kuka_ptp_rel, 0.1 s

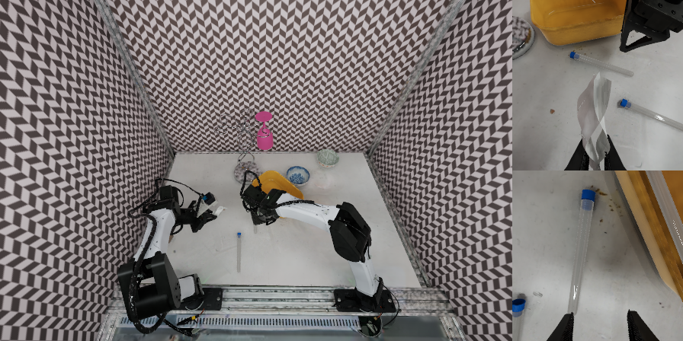R joints 55 120 96 -51 11 37, 292 58 77, 29 9 -95, 29 -96 0, 45. L joints 16 73 50 -54 48 73, 259 249 149, 34 -68 -65, -89 -46 2, 12. Camera -116 67 894, 63 2 -78, 1 -100 -1

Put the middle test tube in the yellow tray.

R: PTP_REL {A1 0.80, A2 0.55, A3 -0.21, A4 0.28, A5 0.61, A6 1.48}
R: GRIP(45.8)
L: PTP_REL {A1 -0.01, A2 0.02, A3 -0.11, A4 0.13, A5 0.00, A6 -0.01}
L: GRIP(0.0)
